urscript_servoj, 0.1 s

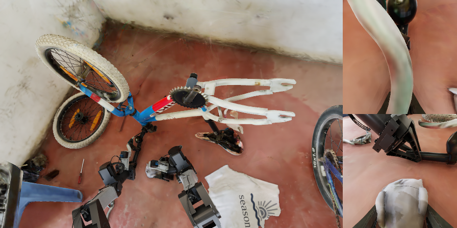R joints 34 135 80 14 -54 -35, 359 196 19, -9 91 -40, 100 8 -3, 61. L joints 27 104 42 12 25 25, 388 327 14, 72 -11 -69, -14 -99 2, 23. Camera 143 -203 1128, 41 28 -87, 12 -96 -25
servoj([0.5909, 2.3641, 1.3915, 0.2368, -0.9366, -0.6022]) # right
rq_move(86) # right
servoj([0.4661, 1.8207, 0.7372, 0.2175, 0.4366, 0.4428]) # left
rq_move(192) # left

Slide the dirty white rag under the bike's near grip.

servoj([0.5974, 2.3654, 1.4015, 0.2328, -0.9230, -0.5950]) # right
rq_move(95) # right
servoj([0.4622, 1.7640, 0.7869, 0.1490, 0.4417, 0.4228]) # left
rq_move(255) # left
